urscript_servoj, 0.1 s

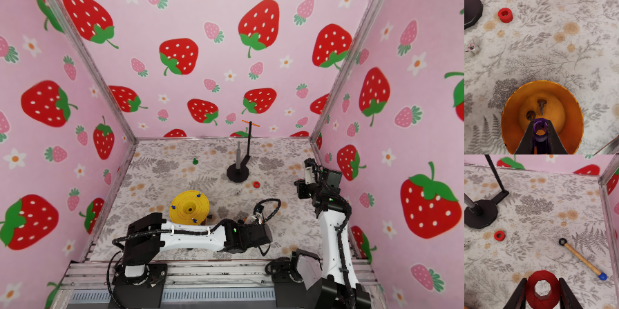R joints -17 55 47 -35 -17 -16, 290 -346 208, 75 8 -66, 10 -99 0, 34. L joints -81 113 81 -30 -30 -43, 150 -139 102, 55 -32 -77, -52 -86 -1, 13. Camera -126 -56 898, 64 0 -77, -1 -100 -1
servoj([-0.2978, 0.9621, 0.8119, -0.6167, -0.3002, -0.2871]) # right
rq_move(164) # right
servoj([-1.4218, 1.9741, 1.4080, -0.5319, -0.5176, -0.7488]) # left
rq_move(219) # left

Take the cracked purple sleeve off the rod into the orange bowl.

rq_move(179) # right
servoj([-1.4212, 1.9992, 1.3645, -0.4212, -0.5118, -0.7516]) # left
rq_move(232) # left
